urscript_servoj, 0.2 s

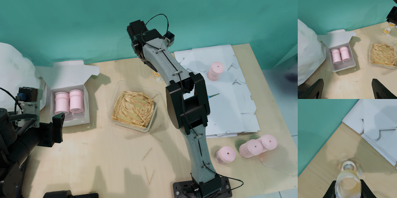R joints 18 134 118 -62 23 65, 498 -138 89, 30 -31 -90, -75 -66 -2, 37. L joints -1 47 64 -58 6 10, 237 205 296, 75 -13 -65, -23 -97 -6, 81. Camera 14 -44 849, 39 -5 -92, -12 -99 0
servoj([0.3184, 2.3379, 2.0625, -1.0891, 0.4034, 1.1272]) # right
rq_move(153) # right
servoj([-0.0253, 0.8143, 1.1104, -1.0087, 0.1094, 0.1789]) # left
rq_move(32) # left

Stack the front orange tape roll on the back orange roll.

servoj([0.3220, 2.3421, 2.0492, -1.0707, 0.3970, 1.1133]) # right
rq_move(166) # right
rq_move(29) # left
